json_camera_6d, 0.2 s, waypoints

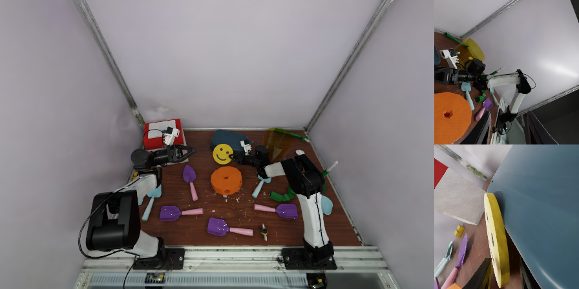R 91 72 931, -84 -16 52, 50 14 86, 30. L -102 25 637, 98 -21 7, 3 -17 -98, 44. Camera 800, -1 -64 -77
{"right": {"position": [0.091, 0.072, 0.931], "rotation": [0.210, -0.977, 0.037, 0.499, 0.140, 0.855], "gripper": 0.030}, "left": {"position": [-0.102, 0.025, 0.637], "rotation": [-0.214, -0.964, 0.160, 0.033, -0.170, -0.985], "gripper": 0.044}}

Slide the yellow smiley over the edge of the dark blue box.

{"right": {"position": [0.091, 0.072, 0.931], "rotation": [0.210, -0.977, 0.038, 0.498, 0.141, 0.856], "gripper": 0.016}, "left": {"position": [-0.102, 0.025, 0.636], "rotation": [-0.200, -0.967, 0.160, 0.031, -0.170, -0.985], "gripper": 0.044}}
